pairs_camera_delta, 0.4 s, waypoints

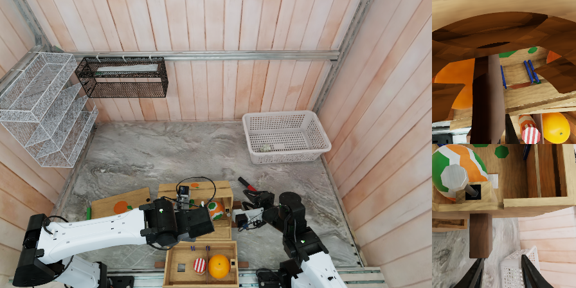R 101 182 775, -63 -29 72, 4 -94 -35, 43. L -102 250 713, 2 24 97, 100 8 -4, 3. Camera 882, 0 -63 -77

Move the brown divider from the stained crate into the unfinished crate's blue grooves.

R: position x=-6 y=+5 z=+3 rotation rx=+3.7 ry=+1.9 rz=-2.3 grip=+1 | L: position x=+0 y=+0 z=+0 rotation rx=+0.1 ry=+0.0 rz=+0.0 grip=-3
